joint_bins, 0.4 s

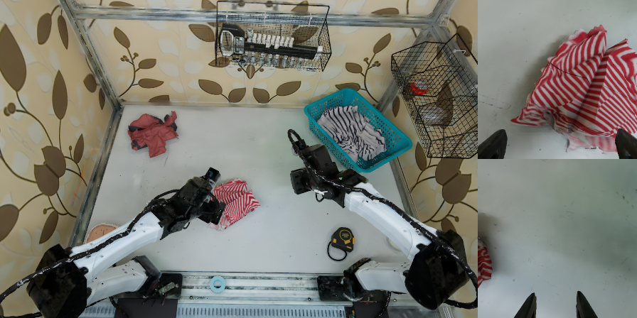R joints 31 74 54 -34 7 9, 306 -148 159, 57 20 -79, 34 -94 1, 33. L joints -41 61 35 -27 -9 -11, 236 129 119, 56 -30 -77, -48 -88 0, 92. Camera -159 46 961, 55 -1 -84, 1 -100 1

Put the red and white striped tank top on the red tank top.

128 128 128 128 128 128 88 126 165 162 93 122 58 254
